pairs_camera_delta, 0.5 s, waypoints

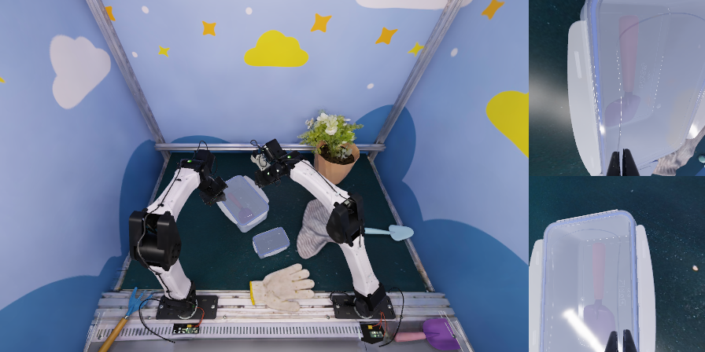R -30 27 903, -53 33 78, 76 -23 61, 0. L -164 91 870, 31 47 83, 74 -66 9, 0. Camera 876, 1 -64 -77

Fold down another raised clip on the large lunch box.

R: position x=-5 y=+14 z=+27 rotation rx=-4.0 ry=-1.5 rz=-1.0 | L: position x=-3 y=+16 z=-5 rotation rx=+1.0 ry=-4.1 rz=+1.4
